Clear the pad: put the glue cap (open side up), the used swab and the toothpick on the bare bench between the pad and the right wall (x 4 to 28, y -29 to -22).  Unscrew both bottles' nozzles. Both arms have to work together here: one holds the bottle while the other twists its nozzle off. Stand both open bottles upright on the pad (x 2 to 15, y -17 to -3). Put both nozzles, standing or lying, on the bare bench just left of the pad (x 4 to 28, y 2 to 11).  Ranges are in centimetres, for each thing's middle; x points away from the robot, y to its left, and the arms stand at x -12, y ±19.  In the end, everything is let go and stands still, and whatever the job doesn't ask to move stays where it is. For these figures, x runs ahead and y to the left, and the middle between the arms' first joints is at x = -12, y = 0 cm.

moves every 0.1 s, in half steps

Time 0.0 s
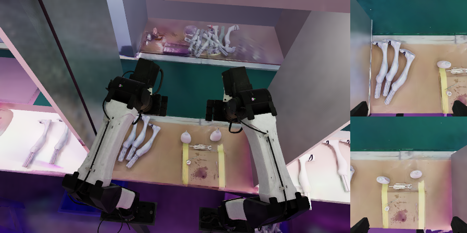C555 R543653355504588547600500491094 L476654361504588548600500491095

R492528497494514504493
R483558491488526507493
R485552491490524507495
R487552493492534507491
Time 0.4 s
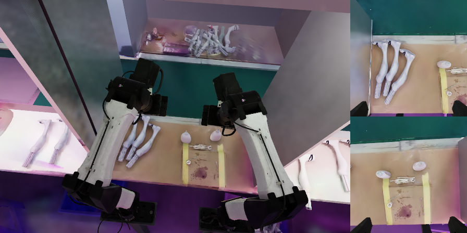C555 R540661354504592539599502484086 L476654361504588548600500491095

R490552497495542508491
R492542497496534506495
R492550495492538507492
R488556495493544509492
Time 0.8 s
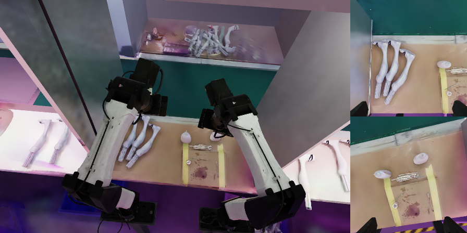C555 R537670352506594533595505469075 L476654361504588548600500491095

R492548497492536505500
R490558495490538505492
R490562497490544507492
R483578491485548509488
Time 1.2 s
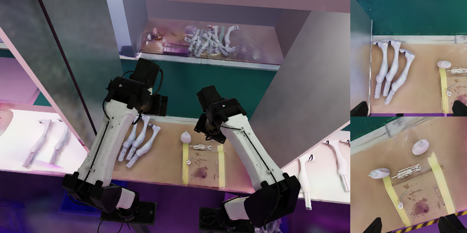C555 R534680351507596526588506452064 L476654361504588548600500491095

R481586491483552509492
R477586492483554511488
R475586488483554511492
R473584488483554513488
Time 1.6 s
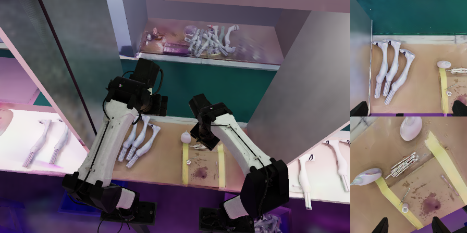C555 R531694349508599514574504432049 L476654361504588548600500491095

R471586486483552513492
R479558489489538509495
R481554489489536509492
R483548491491534509492
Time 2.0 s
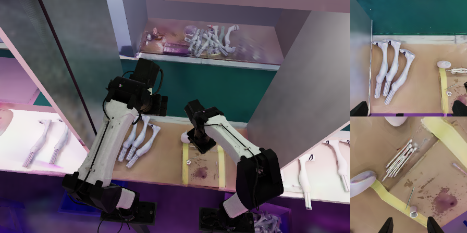C555 R528704348504600507559504419038 L476654361504588548600500491095

R485556485486532507495
R489542485488524503500
R489534487490520503492
R491528489490518503492
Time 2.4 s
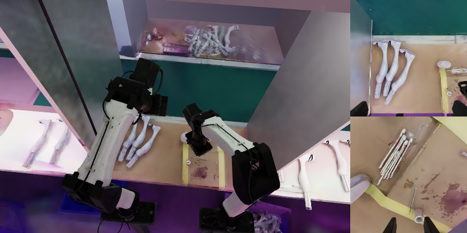C555 R525710348500600503549503413031 L476654361504588548600500491095

R495532486490518501495
R497532484488516501500
R499528484490514499500
R499524484490512499500
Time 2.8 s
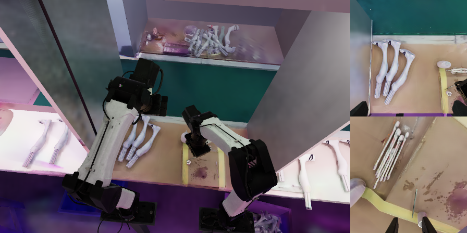C555 R524714348498600501543502410028 L476654361504588548600500491095

R499524484490510499500
R499524482488510499500
R501520482490508499500
R503514484490506497500
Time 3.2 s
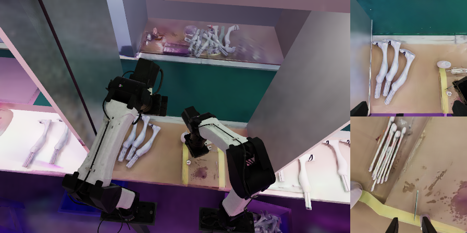C555 R523716347497600500539501408028 L476654361504588548600500491095

R505510484492504497500
R507508483492502495500
R507506483492502495500
R507508483492502495500
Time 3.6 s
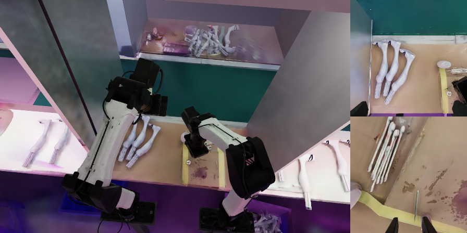C555 R523717347497600499538501407028 L476654361504588548600500491095

R507506483492500495500
R509504485494500494500
R507502487
R505500492
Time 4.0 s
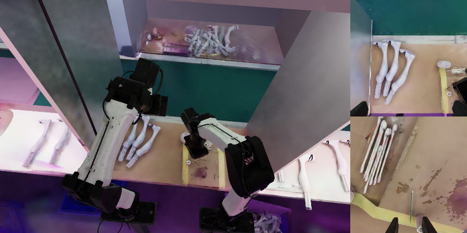C555 R523717346498600496538498407028 L476654361504588548600500491095

R506500496
R504500500
hold
hold
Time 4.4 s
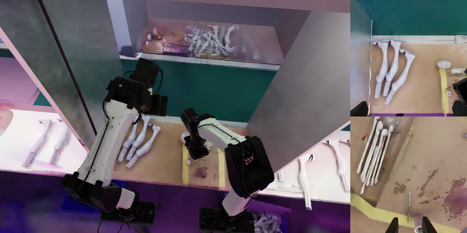C555 R524717345499600496538497407028 L476654361504588548600500491095

hold
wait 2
R500506502
R500512502500502502500
R500514502
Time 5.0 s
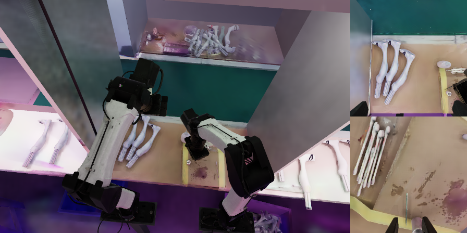C555 R524718344500600495538495407028 L476654361504588548600500491095

R499516508502504502500
R495518510504504502500
R495516512504504504500
R495518512504504504500
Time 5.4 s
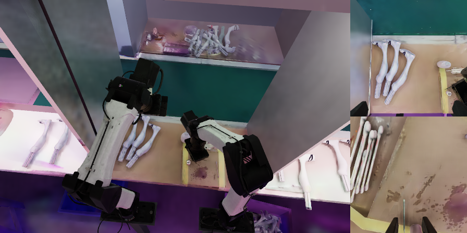C555 R524721344500600494537495407028 L476654361504588548600500491095

R495516512504504504500
R493512513
R495514512
R495516512
